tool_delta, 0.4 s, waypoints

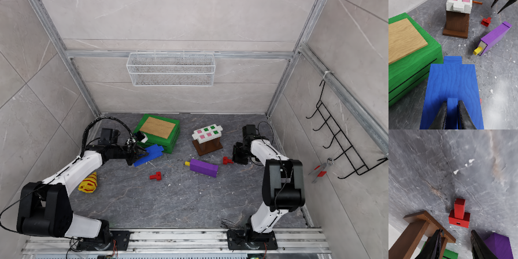R 220 809 503, -20 93 31, -16 28 -95, 34. L -222 725 471, 69 61 38, 51 -5 -86, 12. Camera 877, 1 76 65, 100 -1 0

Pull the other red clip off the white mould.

R500500500500500500499 L428475539503506506494
